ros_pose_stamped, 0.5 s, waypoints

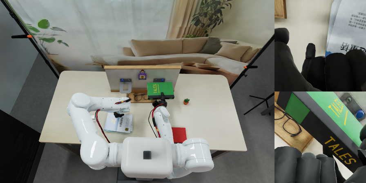R 497 -114 160, 99 -1 14, -14 0 99, 64, tips -26 -113 202, -23 -191 198, -20 -127 109, -5 -129 101, 11 -124 92. L 436 168 68, 70 -32 -64, -45 50 -74, 37, tips -29 113 191, -29 158 187, -34 122 110, -15 126 104, -3 128 97. Camera -146 24 1277, 52 2 -85, 1 -100 -2
right_pose: {position: {x: 0.4975, y: -0.1142, z: 0.1603}, orientation: {x: 0.467, y: 0.459, z: 0.531, w: 0.538}}
right_gripper: {position: 0.0636}
right_thumb: {thumb_x: -0.0257, thumb_y: -0.1135, thumb_z: 0.2017}
right_index: {index_x: -0.0225, index_y: -0.1908, index_z: 0.1978}
right_middle: {middle_x: -0.0198, middle_y: -0.1271, middle_z: 0.1094}
right_ring: {ring_x: -0.0049, ring_y: -0.1290, ring_z: 0.1009}
right_little: {little_x: 0.0110, little_y: -0.1242, little_z: 0.0923}
left_pose: {position: {x: 0.4362, y: 0.1679, z: 0.0677}, orientation: {x: -0.385, y: 0.821, z: -0.322, w: 0.273}}
left_gripper: {position: 0.0370}
left_thumb: {thumb_x: -0.0293, thumb_y: 0.1132, thumb_z: 0.1912}
left_index: {index_x: -0.0290, index_y: 0.1582, index_z: 0.1868}
left_middle: {middle_x: -0.0336, middle_y: 0.1224, middle_z: 0.1099}
left_ring: {ring_x: -0.0148, ring_y: 0.1259, ring_z: 0.1043}
left_little: {little_x: -0.0030, little_y: 0.1284, little_z: 0.0972}

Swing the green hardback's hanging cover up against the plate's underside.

right_pose: {position: {x: 0.5017, y: -0.1250, z: 0.1650}, orientation: {x: 0.463, y: 0.458, z: 0.536, w: 0.537}}
right_gripper: {position: 0.0401}
right_thumb: {thumb_x: -0.0141, thumb_y: -0.1252, thumb_z: 0.1976}
right_index: {index_x: -0.0114, index_y: -0.1777, index_z: 0.1942}
left_pose: {position: {x: 0.4356, y: 0.1677, z: 0.0681}, orientation: {x: -0.385, y: 0.821, z: -0.322, w: 0.274}}
left_gripper: {position: 0.0402}
left_thumb: {thumb_x: -0.0281, thumb_y: 0.1142, thumb_z: 0.1908}
left_index: {index_x: -0.0284, index_y: 0.1574, index_z: 0.1863}
